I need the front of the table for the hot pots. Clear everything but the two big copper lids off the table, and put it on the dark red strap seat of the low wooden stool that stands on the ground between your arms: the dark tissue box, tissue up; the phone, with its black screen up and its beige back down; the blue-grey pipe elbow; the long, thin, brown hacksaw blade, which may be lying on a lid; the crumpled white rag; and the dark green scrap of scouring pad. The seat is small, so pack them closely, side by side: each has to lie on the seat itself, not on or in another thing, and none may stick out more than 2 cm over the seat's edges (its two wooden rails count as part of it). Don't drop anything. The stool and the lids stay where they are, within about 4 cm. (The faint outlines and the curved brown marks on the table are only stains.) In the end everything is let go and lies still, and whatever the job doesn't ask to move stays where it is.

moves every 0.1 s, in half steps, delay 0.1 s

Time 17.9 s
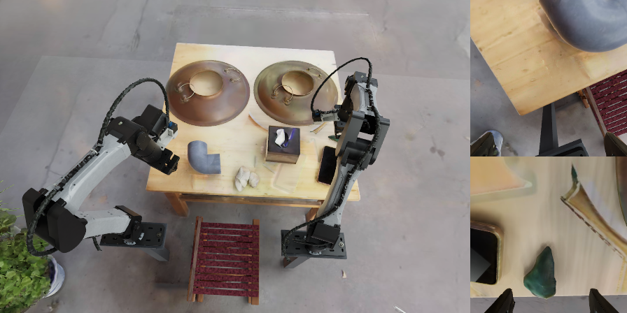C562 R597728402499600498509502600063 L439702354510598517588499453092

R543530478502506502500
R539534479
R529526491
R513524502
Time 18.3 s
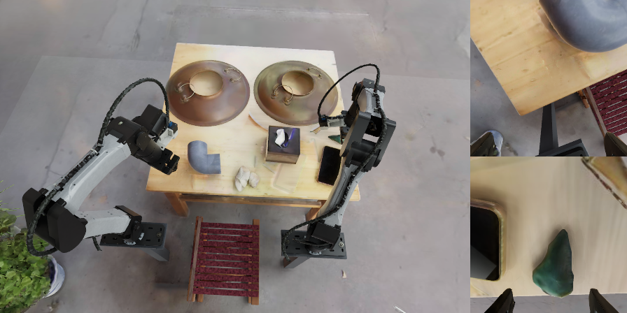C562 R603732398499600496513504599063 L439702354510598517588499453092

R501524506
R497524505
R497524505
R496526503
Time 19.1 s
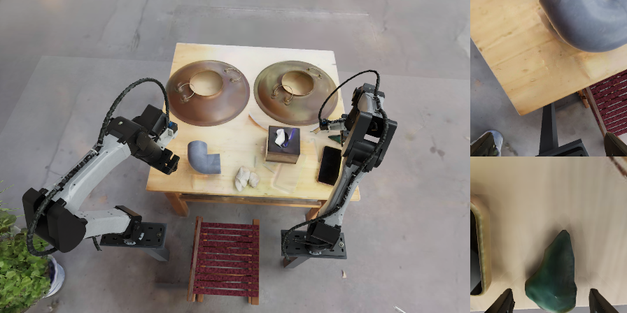C562 R605738398499600499512501599063 L439702354510598517588499453092

R496514499
R494512499
R493512497498500500460
R493512497498500502460
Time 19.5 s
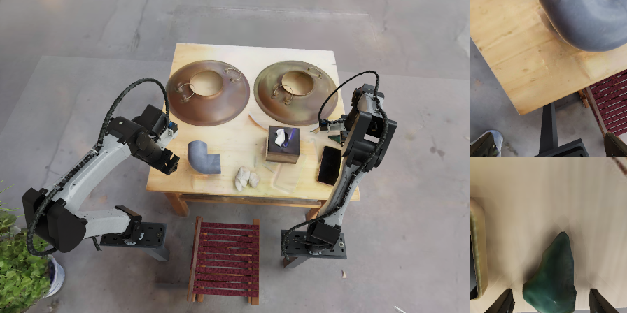C562 R605738398499600499512501599055 L439702354510598517588499453092

R493510497498500502460
R496508499498500500471
R496506499498500500472
R496506499498500500472
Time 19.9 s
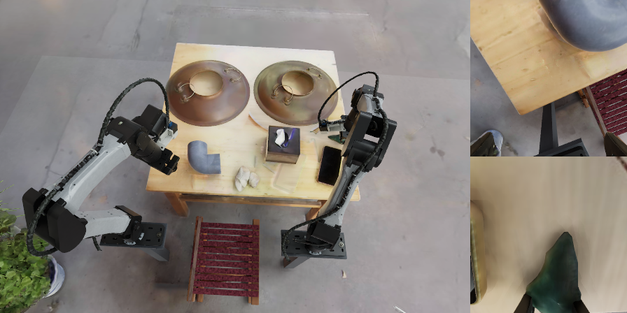C562 R605739398499600499512501599029 L439702354510598517588499453092

R498504498
R500504498
R499504496
R499506496
R500504498
R500504498
R500504498
R500504498
R500504498
R497474496
R497442494
R472426469500496500490
R447412447502490500490
R418422422506482499490
R404426418509478496490
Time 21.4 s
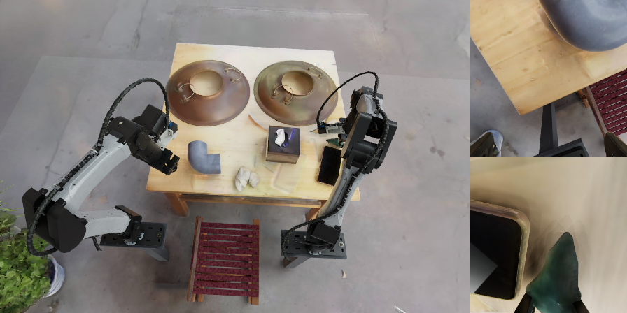C562 R600736390497600494510507599029 L439702354510598517588499453092

R402444419513476495490
R405460426515476495490
R409470427518476497490
R410470431518476497490
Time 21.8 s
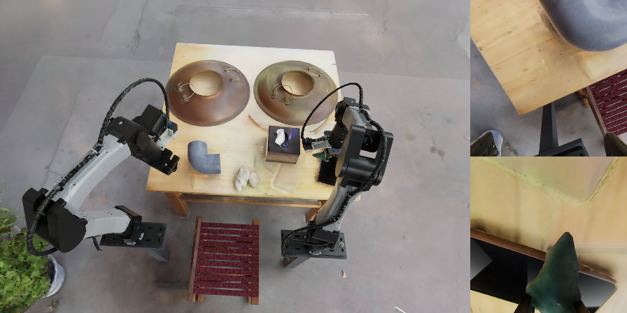C562 R582732372497600491498509600029 L439702354510598517588499453092

R408470432520478496490
R406472432518480497490
R405476428516482499490
R407478426514484499490
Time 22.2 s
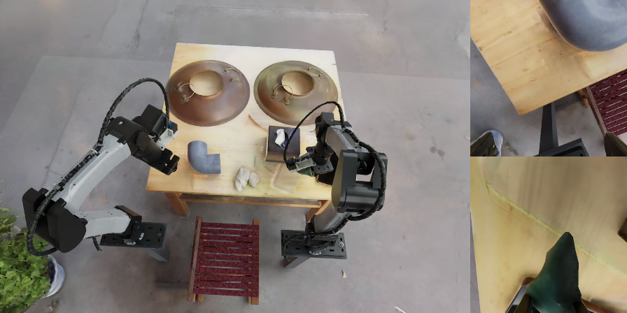C562 R566731357499600493482507598029 L439702354510598517588499453092

R406480422514486499490
R404482418513486502490
R403484414511488502490
R406486410509492502490
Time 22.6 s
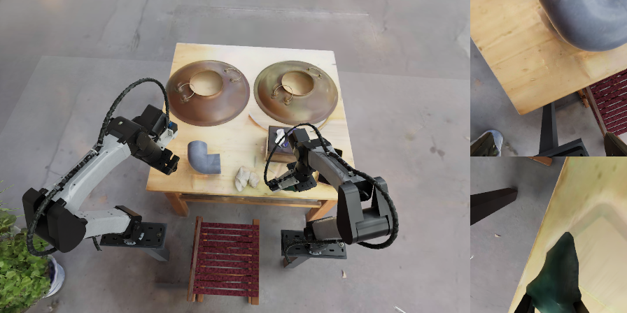C562 R550730343500600496467504594029 L439702354510598517588499453092

R406486408507494503490
R405488406507496503490
R406488408505498503490
R406490408505500503490
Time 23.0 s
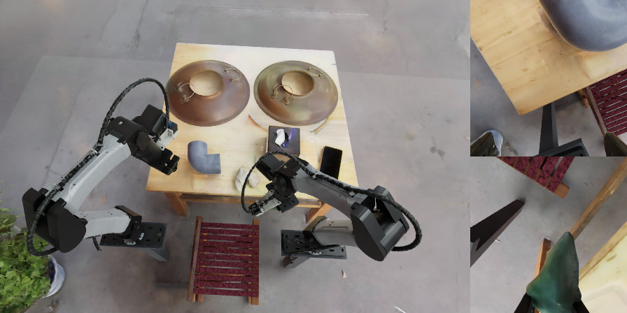C562 R533730326501600497452503588029 L439702354510598517588499453092

R404496410505502505490
R397500413505502507490
R384506422508500513490
R372512424508500519490
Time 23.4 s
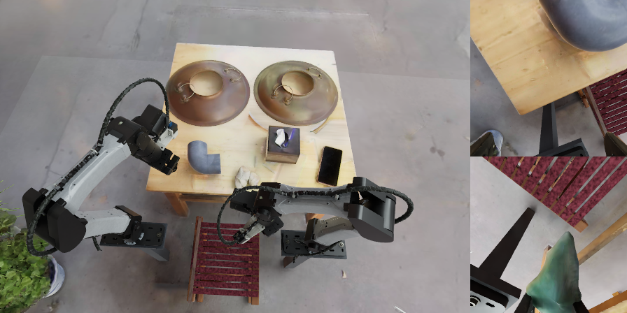C562 R521733309508600497443507582029 L439702354510598517588499453092

R372530426506498521490
R373542428504494522490
R381560437502494522490
R384570442500494524490
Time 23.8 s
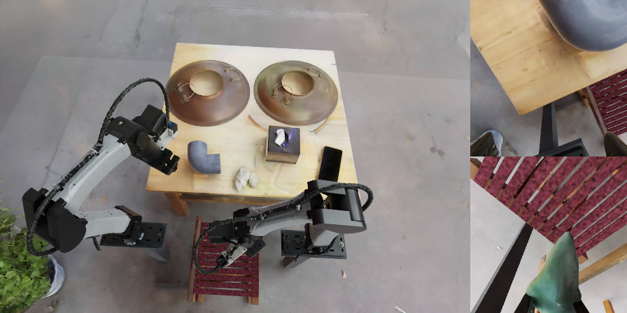C562 R508743296510599499437507577029 L439702354510598517588499453092

R403574459500498524490
R415572471499498527490
R430538482499500527490
R439508489498502525490
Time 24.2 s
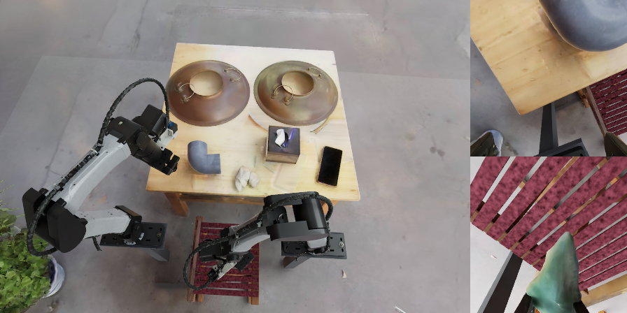C562 R501758290510600500434507575029 L439702354510598517588499453092

R452488493500502522490
R462484495499502516490
R469484496501500514490
R473484495500500512490
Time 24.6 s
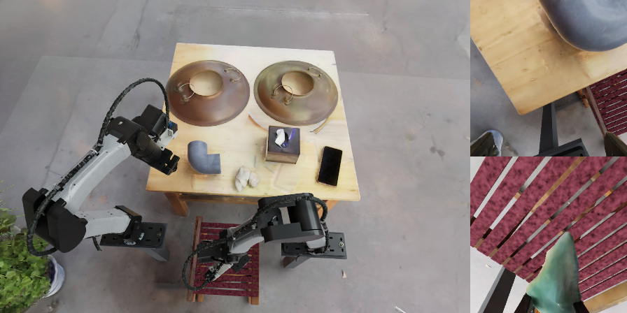C562 R497760290505600499434504575029 L439702354510598517588499453092

R475484496500500512490
R477484498500500510490
R480484500499500508490
R486488501501500506490
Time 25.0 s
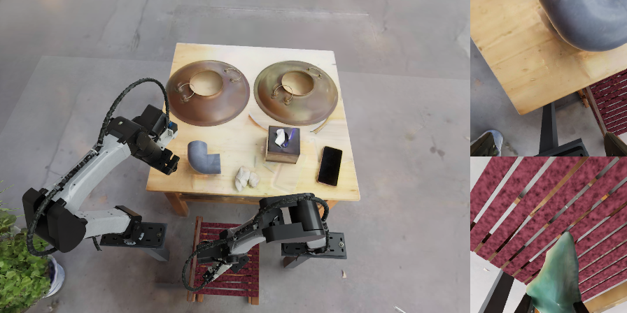C562 R495759289502600499434502575029 L439702354510598517588499453092

R490494502
R496498501
hold
hold
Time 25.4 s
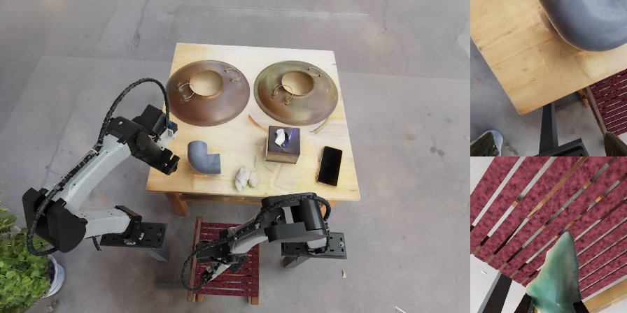C562 R494758289500600499434500575029 L439702354510598517588499453092

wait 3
R500526500
R502554500
R504576499
R512586500
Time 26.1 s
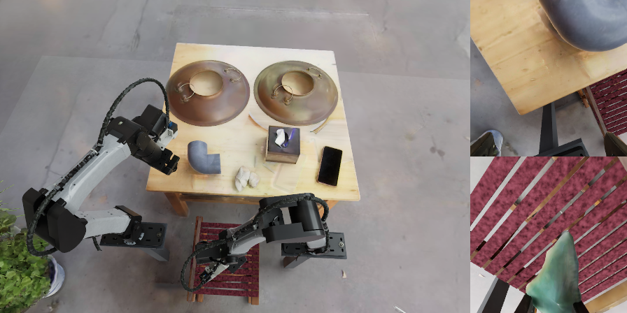C562 R492760289498600499434499575029 L439702354510598517588499453092

R514572501
R513560502
R511552502
R516548501
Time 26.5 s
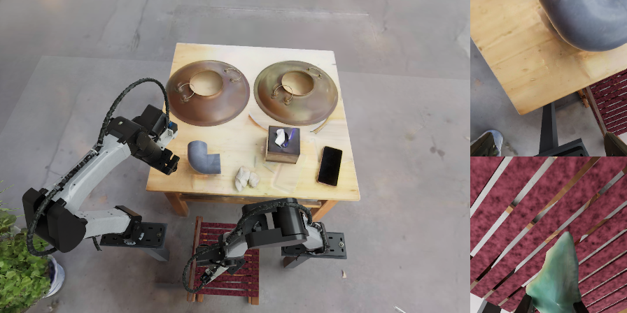C562 R492769289498600499434499575029 L439702354510598517588499453092

R521542502
R523538504499500494490
R525536504501500494490
R527536503501500492490
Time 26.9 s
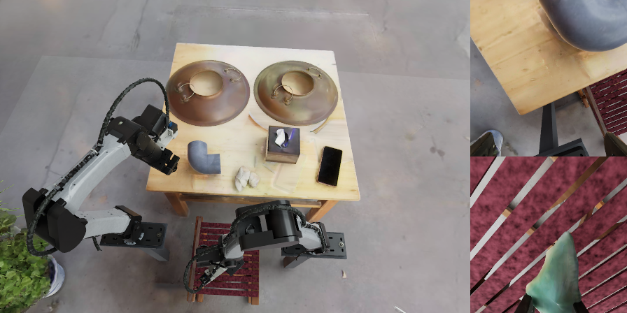C562 R491773288497600499434498575029 L439702354510598517588499453092

R527536505501500492490
R529536505501500492490
R527532505501500492490
R525528504501500492490
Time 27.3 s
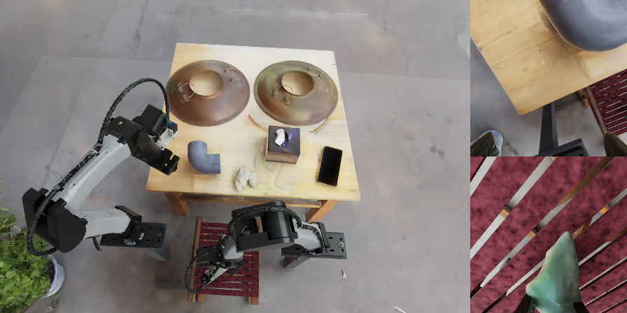C562 R491776288497600499434498575029 L439702354510598517588499453092

R527522503501500492490
R527520503501500492490
R527518503501500492490
R527518505501500492490
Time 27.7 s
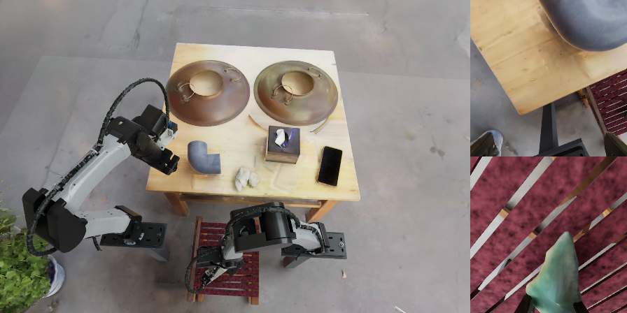C562 R491777288497600499434498575029 L439702354510598517588499453092

R527516503501500492490
R521510502501500494490
R511506502
R506502501
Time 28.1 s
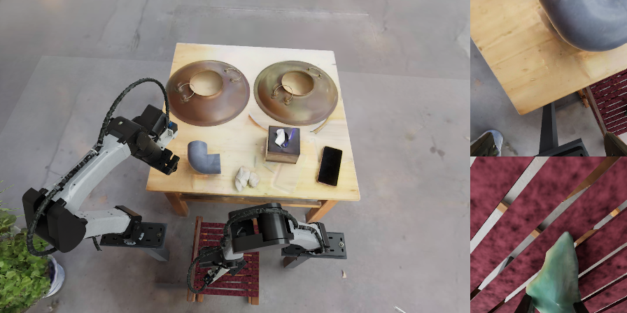C562 R493779289499600500434500575029 L439702354510598517588499453092

R504502501
hold
R504502501
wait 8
R502498502
R502496502
R502496502500500498519
R502496500500498498519
R504498499500498498517
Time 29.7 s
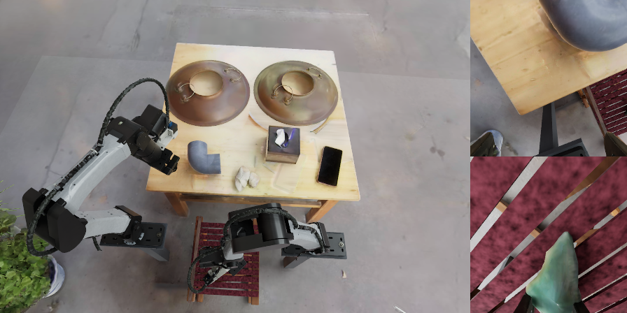C562 R493779289499600500434499575038 L439702354510598517588499453092

R506498497
R504498499
R506498499
R504498497
R504498497
R504498499
R504498499
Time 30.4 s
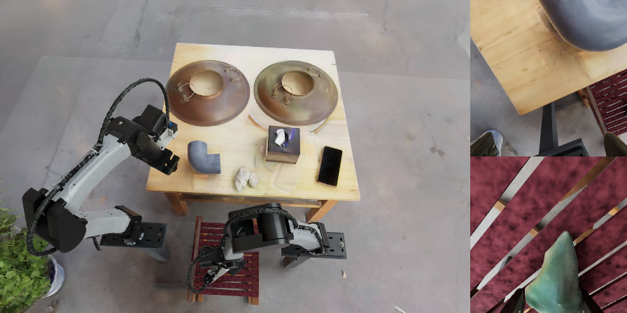C562 R494779289500600500434500575046 L439702354510598517588499453092

R496468499
R489436498
R489392496
R477358496498502511500
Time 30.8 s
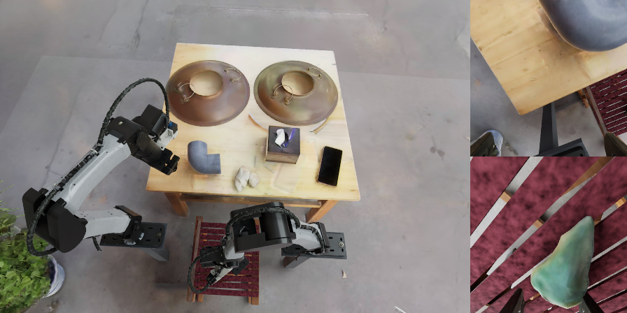C562 R497775289504600500434503575046 L439702354510598517588499453092

R486346501499508508500
R501346506501516504500
R521358516502534500540
R535366524504550499540
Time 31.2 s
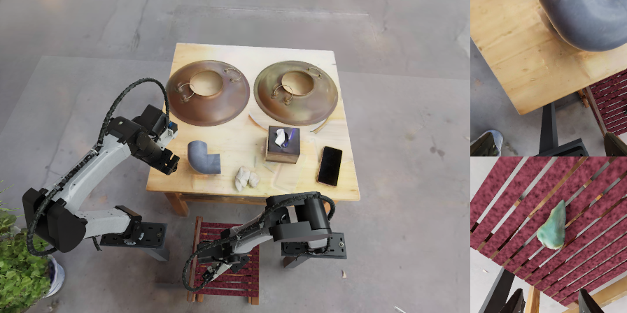C562 R496753289500600499435501576055 L439702354510598517588499453092

R549370534506570499529
R554368541508580501509
R560368548511590502505
R565370553513594504500
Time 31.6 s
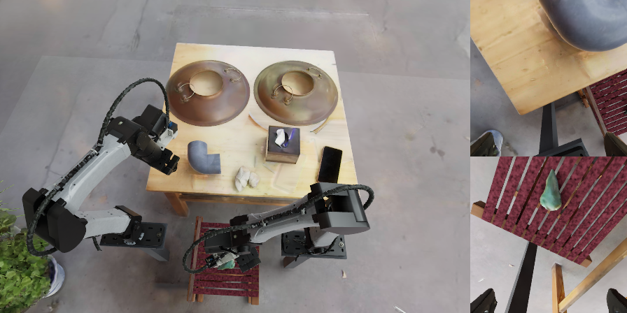C562 R504734293502600500460501592092 L439702354510598517588499453092

R574380562513596504500
R582390568515596503500
R589404577515596503500
R593412583515594505500
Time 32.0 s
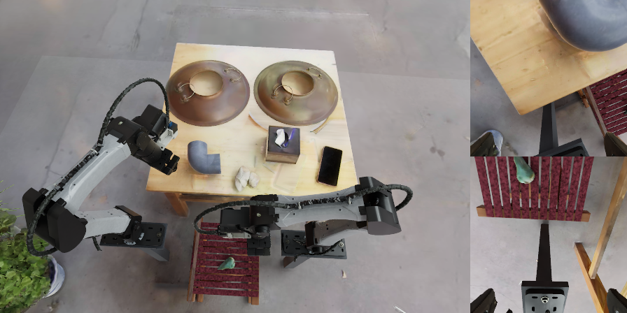C562 R516718301502600502505498600092 L439702354510598517588499453092

R598424588518592507500 L529502501
R600432591518588507500 L555506500
R603438593520584509500 L592510503498500500500
R601442593520580509500 L612510510
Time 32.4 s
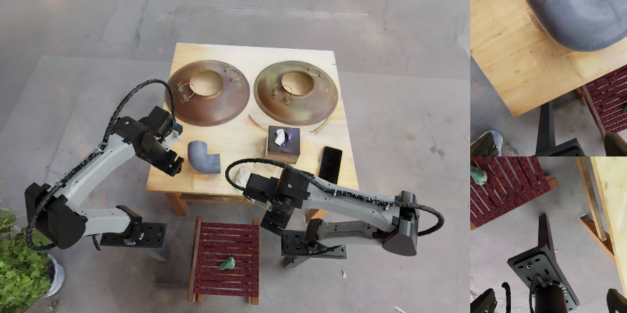C562 R533708314504600505553494584092 L444703353510598515587499450092

R599442594522574508500 L623510516502490500500
R599442596522568508500 L627510517504488499500
R598442600524566508500 L630508519504486499500
R598442602523562506500 L630510519502486502500
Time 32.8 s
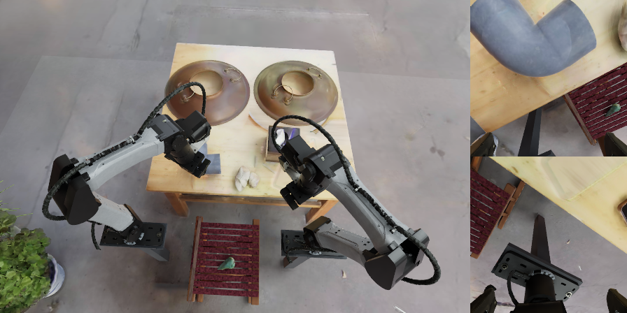C562 R551701327504600507588493547092 L465706353509599512585499447092

R596442602525562505500 L629510517502486502500
R597444606526562507500 L627514513502488502500
R595444607528562507500 L622518510500490502500
R593442607532562506500 L620520508501490504500
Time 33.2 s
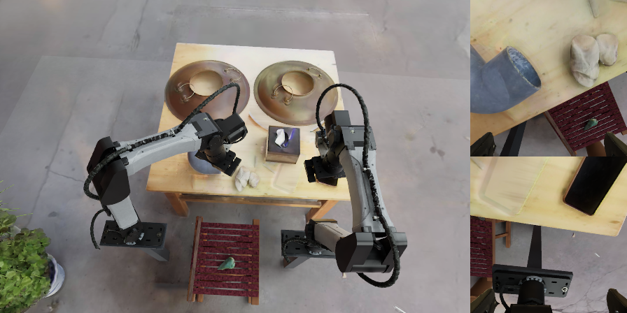C562 R568695339505600507600495508092 L488707354509599511586498449092

R584444600531556502500 L601548508499490506500
R576450590529554503500 L580576504498492509500
R563456576525546502500 L539594501498492509500
R555458565524542500500 L519596505501494506500
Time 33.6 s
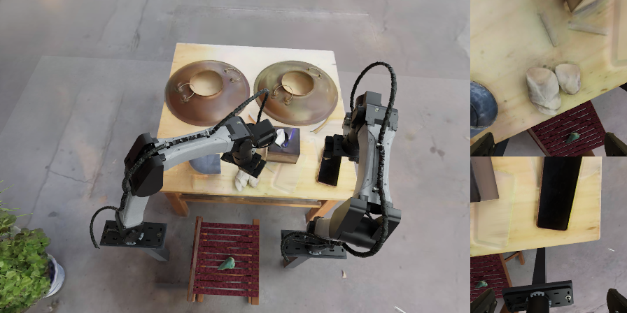C562 R580690351504599511598499479092 L506715355508599510586498450092

R537464548522528496500 L507562507504494501500
R523470534519518494500 L503536506504496499500
R515474526519510494500 L503520506
R515474524517508493500 L499516504
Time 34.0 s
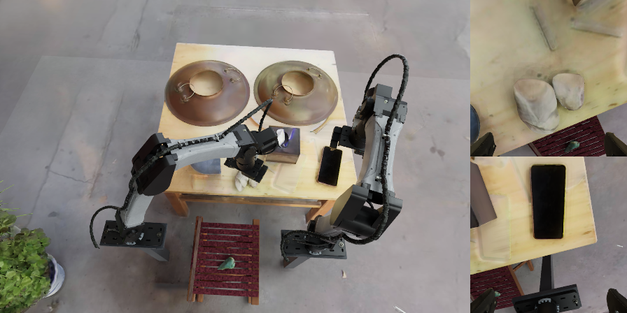C562 R584689355503599513595501468092 L507723355507599509587498451092

R515474524517508493500 L494516501
R515474524517508493500 L492516499501498506500
R514478522515506493500 L492514499501498506500
R511484514511504494500 L494510501
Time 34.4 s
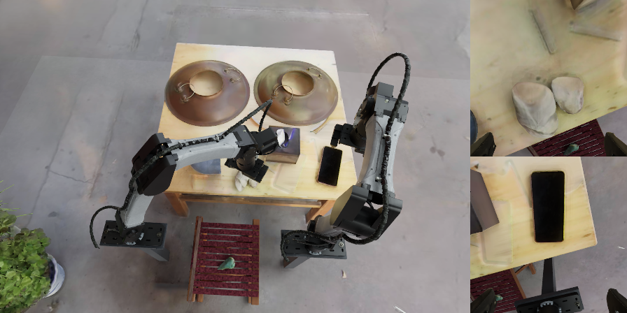C562 R585687357504599516594501466092 L508724355508599510587498452092

R507490507508502497500 L496508501
R504492501 L496506501
R502494500
R500496498
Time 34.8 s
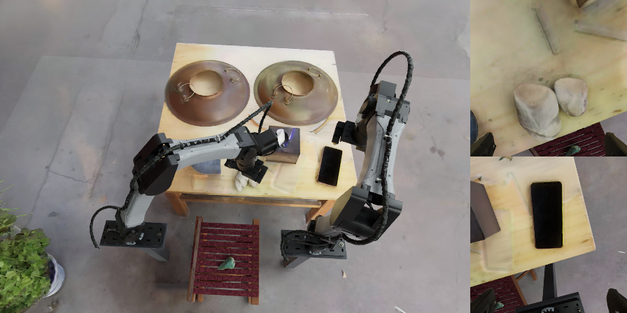C562 R586686359506598520593501464092 L507725356506599511588500452092

hold
hold
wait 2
L501514496500492500500
L503528493500486500500
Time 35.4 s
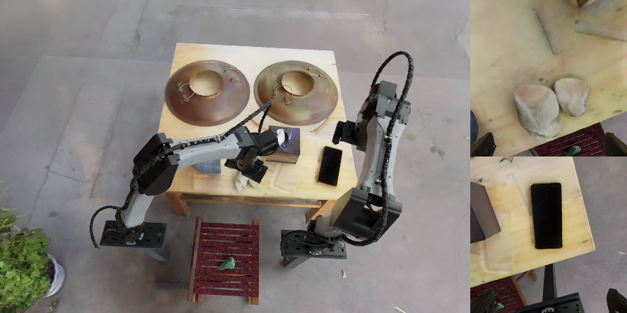C562 R586686359506598520593501464092 L507725356506599511588500452092

L503542493500486500500
L503546495502490498500
L504540501502492498500
L507524505503496495500
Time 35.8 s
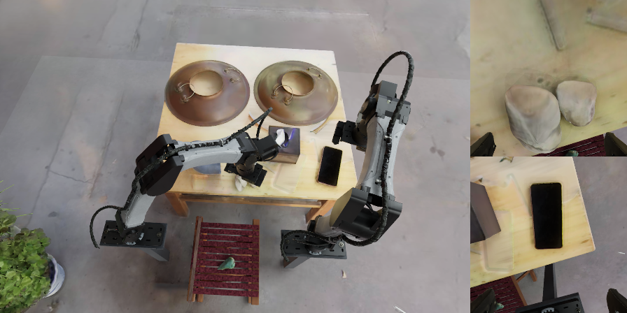C562 R586686359506598520593501464092 L506731354504599510590501457092

L511518506
L509516504
L507518503
L504518501
